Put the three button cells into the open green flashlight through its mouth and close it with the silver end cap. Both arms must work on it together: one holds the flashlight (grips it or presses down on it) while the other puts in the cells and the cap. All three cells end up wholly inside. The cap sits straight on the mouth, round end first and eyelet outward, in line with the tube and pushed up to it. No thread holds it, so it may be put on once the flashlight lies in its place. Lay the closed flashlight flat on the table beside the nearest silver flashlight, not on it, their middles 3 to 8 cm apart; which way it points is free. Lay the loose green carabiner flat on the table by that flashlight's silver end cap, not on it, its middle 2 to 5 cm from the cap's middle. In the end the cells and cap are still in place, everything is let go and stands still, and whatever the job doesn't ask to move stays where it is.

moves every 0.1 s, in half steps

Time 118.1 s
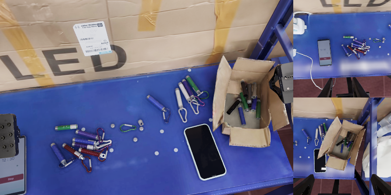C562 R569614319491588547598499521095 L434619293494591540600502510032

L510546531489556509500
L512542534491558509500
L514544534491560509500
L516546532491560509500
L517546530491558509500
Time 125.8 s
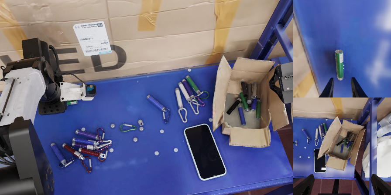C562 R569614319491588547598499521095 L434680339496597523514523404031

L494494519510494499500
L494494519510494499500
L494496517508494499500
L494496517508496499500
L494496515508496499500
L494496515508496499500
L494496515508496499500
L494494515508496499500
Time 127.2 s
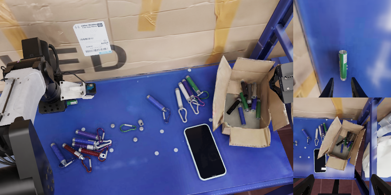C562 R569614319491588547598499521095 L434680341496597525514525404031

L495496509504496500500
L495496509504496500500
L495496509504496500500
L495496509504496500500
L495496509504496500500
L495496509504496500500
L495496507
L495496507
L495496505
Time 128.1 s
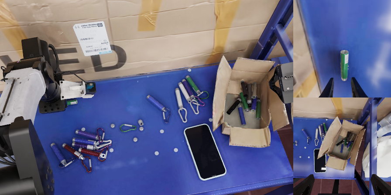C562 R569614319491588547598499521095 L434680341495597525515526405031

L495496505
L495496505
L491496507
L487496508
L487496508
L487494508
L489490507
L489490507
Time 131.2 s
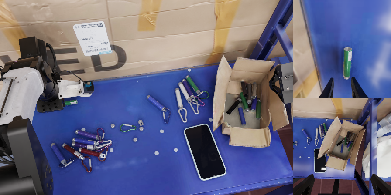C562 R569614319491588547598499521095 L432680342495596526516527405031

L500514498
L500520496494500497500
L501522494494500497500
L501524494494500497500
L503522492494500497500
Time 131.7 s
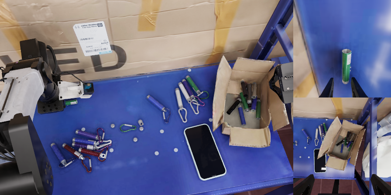C562 R569614319491588547598499521095 L432682342495597524516525405031

L505522493494500497500
L505524493494500497500
L505526493494500497500
L505526493492500497500
L500500500500500500500
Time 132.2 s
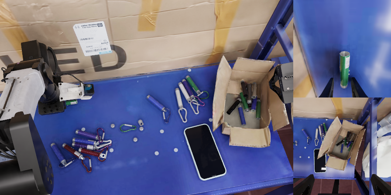C562 R569614319491588547598499521095 L432684342496597523516524404031

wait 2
L500502496
L500502496
L505504491496500500500
L510504487494502499500
L510504485494502499500
L510510485492502497500
L510514485492502497500
L510514485492502497500
L510512487492502499500
L510512487492500497500
L510512487492500497500
L510512487492500499500
L510512487494502499500
L509512489494502499500
L510512487492500497500
L510512487492500497500
L510512487492500499500
L510512487494502499500
L509512489494502499500
L510512487492500499500
L510512487492500497500
L510512487492500497500
L510512487494502499500
L509512489494502499500
L510512487492500499500
L510512487492500497500
L510512487492500497500
L510512487492502499500
L510512487494502499500
L509512489494500499500
L510512487494500499500
L510512487492500497500
L510512487492502497469
L510512487492502499469
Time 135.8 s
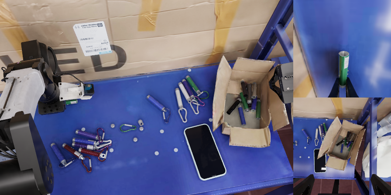C562 R569614319491588547598499521095 L432684342496597523516523404012

L510512487494500499488
L510512487494500497489
L510512487494500497489
L510512487494500499490
L510512487494500499490
L510512487494500499490
L510512487494500497490
L510512487494500499490
L510512487494500499490
L510512487494500497490
L508512487494500497490
L508512487494500499490
L510512487494500499490
L510512487494500499490
L508512487494500499490
L508512487494500499490
L508512487494500497490
L508512487494500497490
L508512487494500499490
L510512487494500499490
L510512487494500499490
L508512487494500499490
L508512487494500497490
L508512487494500499490
L510512487494500499490
L510512487494500499490
L508512487494500499490
L508512487494500499490
L508512487494500499490
L508494481494500499490
L509478475494500497490
L512452465494500497490
L515424458
L522412452503498494490
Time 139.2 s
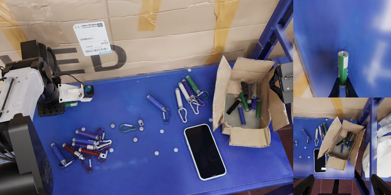C562 R569614319491588547598499521095 L433681338497598519516520403012

L526410455511494489490
R476514499498494500460 L527430461522488481490
R452528498496488498460 L526450469530480471490
R430540498496484498460 L520464480532478470490
R428540499498484498466 L516464498536478470490
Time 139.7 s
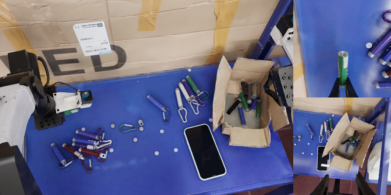C562 R560619318488590541595499530037 L437674328506596527527525407012

R429536502500488498476 L517458508538480472490
R455518505504494498493 L514458516533486480490
R453520504504494498500 L512458514532486482490
R447526506502494498500 L513460512533486480490
R433538502500488498500 L516464500533484478490
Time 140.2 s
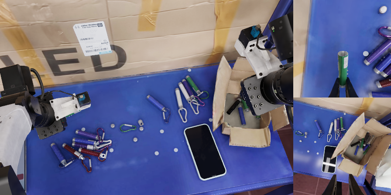C562 R547626318485591539592498540022 L440673325515590540539532414012

R449528504500492500500 L509462507528488481490
R451532508498494498500 L511458509530486481490
R444536509498492498500 L511458511535486480490
R431546506498488496500 L516462500535484478490
R449538504498490498500 L511460507530488481490
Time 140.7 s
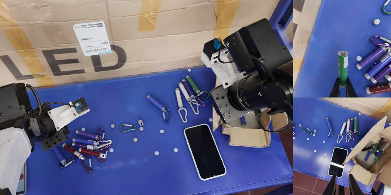C562 R535633317482592535587498549022 L443673322521583551550536421012

R449536506498492498500 L508456513532488482490
R445536507498490498500 L510456513535486480490
R431548504498486498500 L512460501535484478490
R447540502498490498500 L509460507530488483490
R449540502498492498500 L509456511532490482490
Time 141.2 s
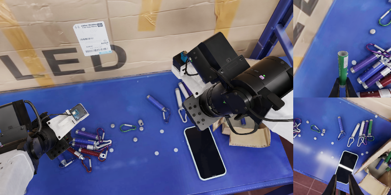C562 R524641316480593530582499557022 L445672319524575562561538430012

R443538503498490498500 L511456509535492480490
R430550500496486498500 L514462498537494476490
R448542500498490498500 L512460503532496482490
R449540502498490500500 L513456506533500480490
R443540501498488500500 L515454506535502478490
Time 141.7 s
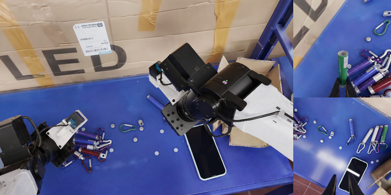C562 R513648316479594527577499564022 L448673316531564571569537437012

R428550497496484498500 L519460494537504474490
R444542497496488498500 L514460498532504482490
R443536501498488500500 L516458500535504480490
R437530505500486502500 L518454500537506480490
R423538503500482502500 L521460490537506476490
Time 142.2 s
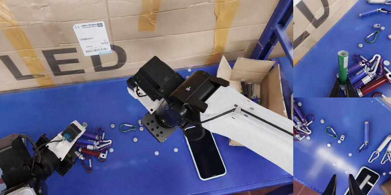C562 R502658315480596522571498571022 L451673312539550577574533441012

R437530501500484502500 L514462498532506482490
R448540500500486502500 L516464498532506482490
R457542503500490504500 L515466496533506480490
R457550503500490504500 L517470490531506480490
R460554497498490502500 L513468493530506481490
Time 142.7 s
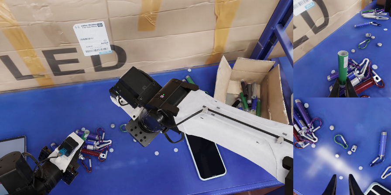C562 R493667315479596520566499575022 L455674308546535582578528444012

R472540495498490500500 L508460501527504491490
R484536496498492500500 L506460503527504493490
R493534495 L504462500525504495490
R497538496 L504472498521504494490
R499538494 L504474497519502494490
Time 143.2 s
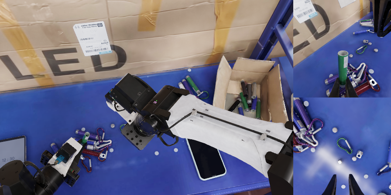C562 R491672315478595520565500576022 L456672308549525584579527445012

R498536496 L504472498519502496490
R498532496 L504474498517502496490
R498532496 L502474498516502498490
R499532494 L502476496516502498490
R499528494 L500478498514502500490
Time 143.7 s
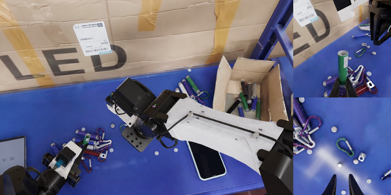C562 R491676315477595520564500577022 L457672307550520584580526446012

R499522494 L500478500512502499490
R499516494 L498476502510502501490
R501514492 L498480500508500501490
R501516492 L498484500508500501490
R503516492 L498484500508500501490
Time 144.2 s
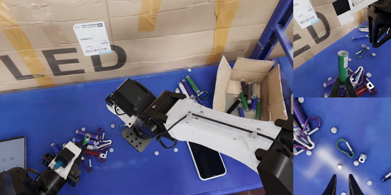C562 R490676315477595520564500577022 L457671307551518584580527446012

R503516492 L498484500508500503490
R503516490 L498486500506500503490
R503516490 L498486500506500503490
R503516490 L498486500506500501490
R503514492 L498486500506500503490
R503514492 L498486500506500503490
R501514492 L498486500506500503490
R503512492 L498486500506500503490
R503512492 L498486500506500503490
R501512494 L498486500506500503490
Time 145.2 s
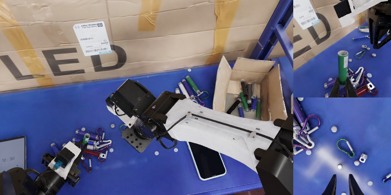C562 R490677315477595520564500577022 L457670307550517585580528447012

R501510494 L500488500
R501510494 L500492500
R501510494 L500496500
R501510494 L500496500
R501510494 L500496500
R501510494
R501508494 L500496502
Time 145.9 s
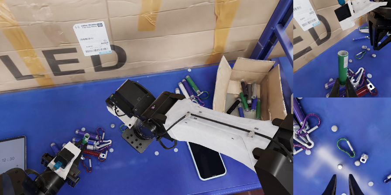C562 R490678315477596519564500577022 L457670307550517585580528447012

R500506496 L500496502
R500502496 L500496502
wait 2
R496502498
R490504499
R486504500
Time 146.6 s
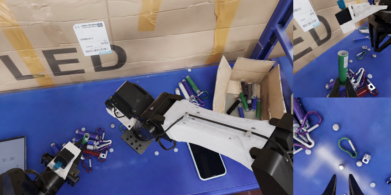C562 R490679314478596518563500578022 L457669307550516585580529447012

R487500505
R489492509
R489484511
R489482511503502504500
R489484509
R491484509
R491484509
R491484509
R491484509
R491484509
R491484509
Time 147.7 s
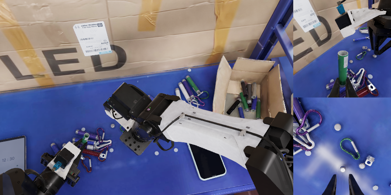C562 R489680314478596517562500578022 L457669307550516585580529447012

R493488507
R498492504
hold
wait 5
R502504500500502498500
R504510498498502498500
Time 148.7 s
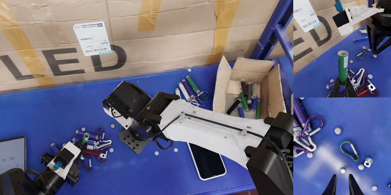C562 R488679315478596518563500578022 L457669307550516585580529447012

R504512498
R504516497497500496500
R506522497497500494500
R506524497495500493500
R509526495495500493500
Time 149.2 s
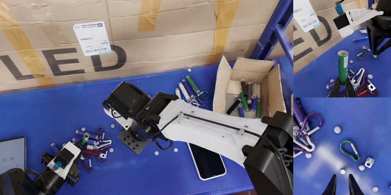C562 R489680314479596517563500578022 L457669307550516585580529447012

R509526495495500493500
R507522495497500494500
R509526495495500493500
R509530495495500491500
R509526495495500493500
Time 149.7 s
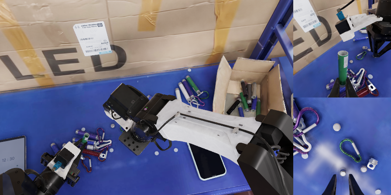C562 R489683314481597516563500578022 L457669307550516585580530447012

R509526495495500493500
R509526495495500493500
R509524495497500494500
R509528495495500493500
R509528495495500493500
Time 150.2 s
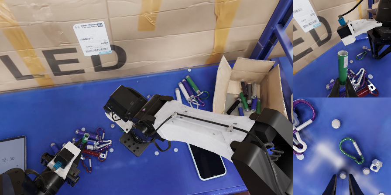C562 R490685314482597514563500578022 L457669307550516585580530447012

R509526495495500493500
R500500500500500500500
hold
hold
hold
R500502500500500500485
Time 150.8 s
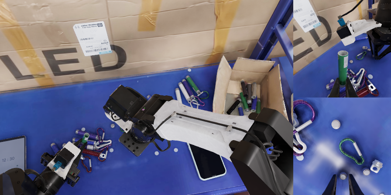C562 R489685314482597514563500578017 L457669307550516585580530447012

R500502500500500500485
R500502500500500500494
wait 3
R500484500
R500468500
R500442500
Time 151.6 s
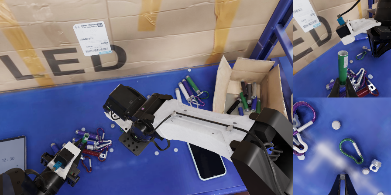C562 R489684314483597514563500578009 L457669307550516585580530447012

R500422498
R493400493500496502500
R487386488498494504500
R474378481495490507500
R469378472493484509500
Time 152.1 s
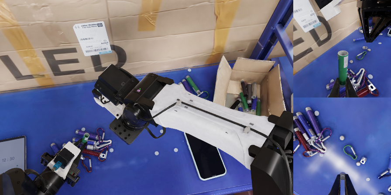C562 R483666316478596515562502579009 L457669307550516585580530447012

R458390463489480509500
R447402455487478508500
R443442455487480505500
R449490456484482498500
R463524459485486492500
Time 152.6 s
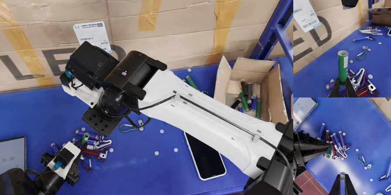C562 R470647311467594510553509585009 L457669307550516585580530447012

R471526470487488492500
R476514479490492497500
R480508483494494499500
R484514486494494499500
R486522486494494497500
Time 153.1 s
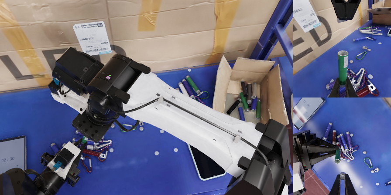C562 R465649308468594506549511586009 L457669307550516585580530447012

R485526488494496497500
R483524490496496500500
R483522492
R483518494
R487518494
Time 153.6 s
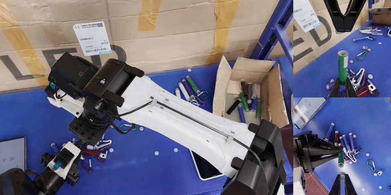C562 R463651307467594505548512587009 L457669307550516585580530447012

R491520495
R492516497
R494514497
R494516497
R495516495
R494516497
R495514495
R497516496
R497516496
R497516496
R497516496
R497516496
R497516496
R497516496
R497516496
R497516496
R497514496
R498514496
R498512498
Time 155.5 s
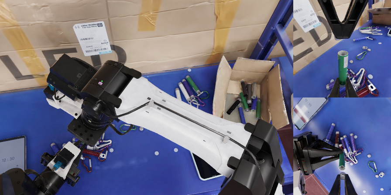C562 R462652307467594504548513587009 L457669307550516585580530447012

R498510498
R500508498
R500508498
R500508498
R500508498
R503508494
R505508493
R505508493
R505502495
R502496496
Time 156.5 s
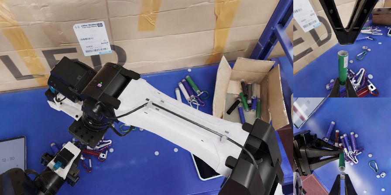C562 R463654306468595504548513587009 L457669307550516585580530447012

R502496496
R502496496
R503496494
R503496494
R502496496
R502494496
R502494496
R502494496
R502494496
R502494496
R502494496
R502494496
R502494496
R500490498
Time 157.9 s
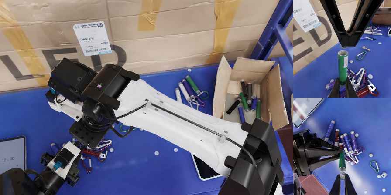C562 R463655306469595503548513587009 L457669307550516585580530447012

R500490498
R500488498
R500488500
R500488500
R500488500
R500488500
R500488500
R500488500
R500494500500498502500
R500500500498498500500
R500506500
R500512502498498498500
R502516502498500496500
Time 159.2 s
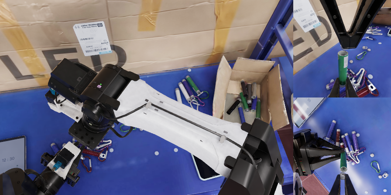C562 R463655306468595502548514587009 L457669307550516585580530447012

R502522502499500494500
R502528502497500494500
R502532502497498492500
R502538502495498491500
R502544502495498489500
R502542502495500489500
R502542504495500491500
R502536502497500492500
R502534502497498492500
R502534504497498492500
R502534502497500492500
R502534502497500492500
R502534504497500492500
R502534502497498492500
R502534502497498492500
R502534502497500492500
R502534502497500492500
R502534502497500492500
R502534504497498492500
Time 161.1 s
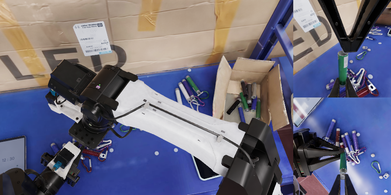C562 R463656306469595501548514587009 L457669307550516585580530447012

R502534502497498492500
R502528502497500494500
R500500500500500500500
L500496500
L500496500
L500496500
R498502502
R496504503
R491502507502500504500
R487500508503500506500
R482500512505500507500
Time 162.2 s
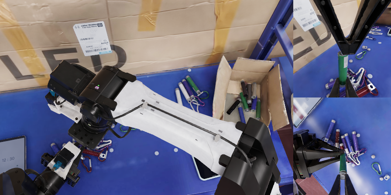C562 R462657306469595502548514587009 L457669307550517585580529447012

R485500510503500506500
R485502510503500506500 L500498500497500492490
R482502512503500506500 L502498500492498483490
R480502512505500507500 L502498500489498476490
R480504512505500507500 L502498498485496474490
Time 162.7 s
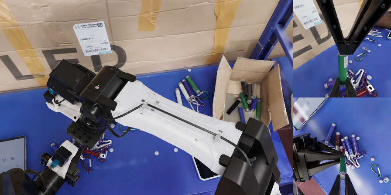C562 R461656307467594503547514587009 L457669307550516585582522448012

R482504514503500506500 L502498498485496472490
R482506512503500506500 L502498498483496470490
R485508510 L502500498486498478490
R489510509 L502500498492500485490
R491510505 L502502498495500491490
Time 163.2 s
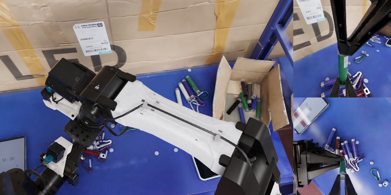C562 R459655308464593505547514587009 L457669307550516585585508449012

R495512505 L502502498497500494490
R496512503
R496512503
R498512504 L502502498
R498512504 L502502498
